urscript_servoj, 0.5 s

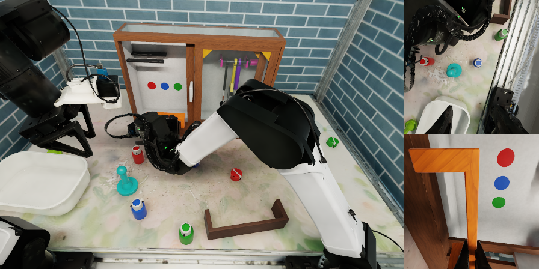R joints 58 133 77 37 59 -73, 404 77 105, 98 -4 -17, 17 -1 99, 8. L joints -20 66 77 -91 18 51, 151 194 248, 4 -35 -93, -96 -28 6, 51. Camera -118 -12 522, 74 -2 -68, 1 -100 3
servoj([1.0181, 2.3223, 1.3480, 0.6463, 1.0335, -1.2813]) # right
rq_move(234) # right
servoj([-0.3421, 1.1541, 1.3455, -1.5872, 0.3217, 0.8938]) # left
rq_move(115) # left

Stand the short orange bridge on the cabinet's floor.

servoj([0.9089, 2.4537, 1.5712, 0.5839, 0.9046, -1.3482]) # right
rq_move(255) # right
